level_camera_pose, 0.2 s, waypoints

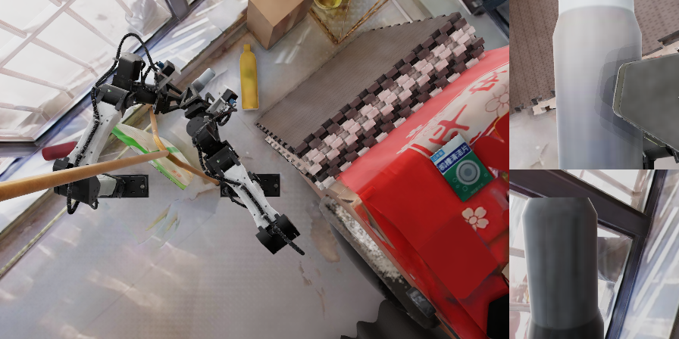R -122 1216 142, -22 46 86, 59 76 -25, 77. L -168 1233 119, 91 40 -13, 22 -70 -68, 31. Camera 852, 3 100 -7, 100 -3 0
R470804285478546586559576475077 L458808280591540487522430432031

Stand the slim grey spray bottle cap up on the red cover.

R468806289476545586559577476076 L458807280591540488520432430000
